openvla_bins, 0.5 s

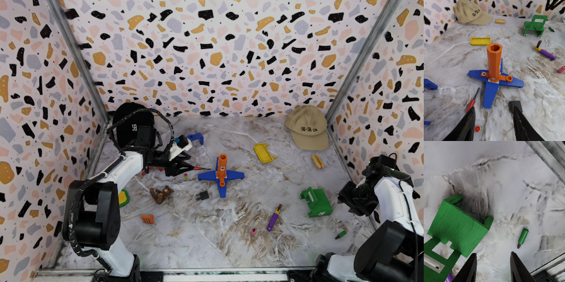R 469 225 812, 1 51 86, 69 62 -38, 37. L -84 79 856, 83 15 54, 29 71 -64, 44. Camera 867, 3 -65 -76

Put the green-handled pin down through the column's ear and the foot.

135 158 129 115 143 154 100 128 128 128 128 129 128 121
